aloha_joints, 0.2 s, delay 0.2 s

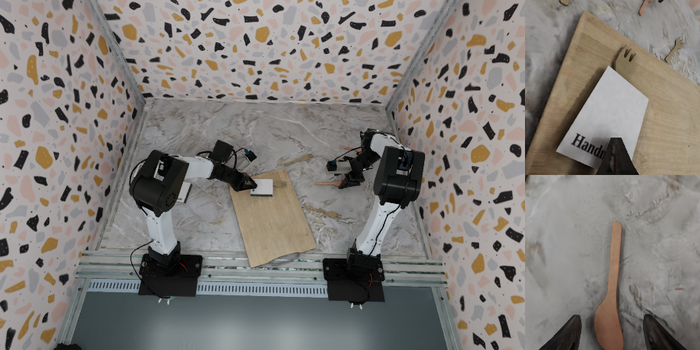R joints -10 117 79 -62 -23 -110, 335 -295 21, -10 42 -90, 99 14 -4, 57. L joints -23 109 53 -9 47 13, 293 39 40, -2 -79 -61, -74 -40 54, 0. Camera -190 14 960, 50 -1 -87, 2 -100 2
[-0.410, 1.897, 0.932, -0.157, 0.818, 0.230, 0.00, -0.168, 2.049, 1.379, -1.090, -0.401, -1.916, 0.62]

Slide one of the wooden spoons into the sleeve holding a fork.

[-0.415, 1.892, 0.929, -0.163, 0.799, 0.226, 0.00, -0.168, 2.044, 1.348, -1.044, -0.402, -1.941, 0.63]
